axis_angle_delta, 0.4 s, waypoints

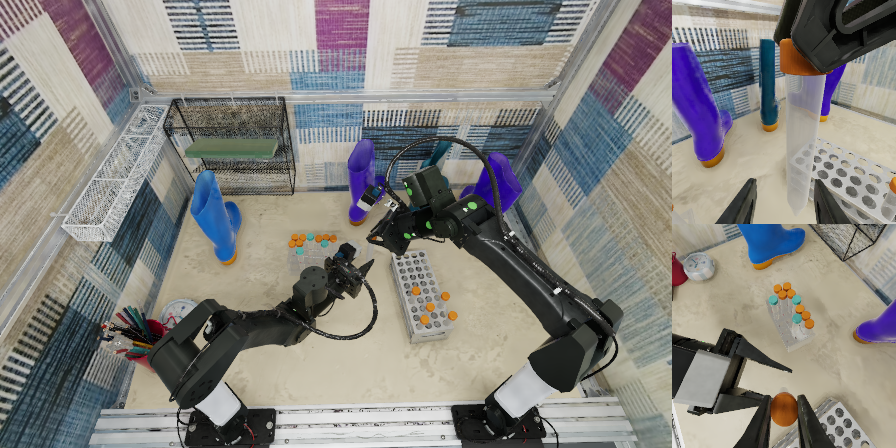R 333 -29 285, 34 61 -72, 87 -50 -1, 20. L 332 -11 193, 71 -70 -6, -70 -71 -1, 39. Camera -114 60 889, 62 0 -78, -2 -100 -1

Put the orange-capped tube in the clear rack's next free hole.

right position: 0.4 0.3 0.4; rotation: 0.48 -0.83 -0.29 0.9; gripper: 1.4
left position: 0.4 -0.4 1.0; rotation: -0.80 -0.59 0.05 1.9; gripper: 4.0
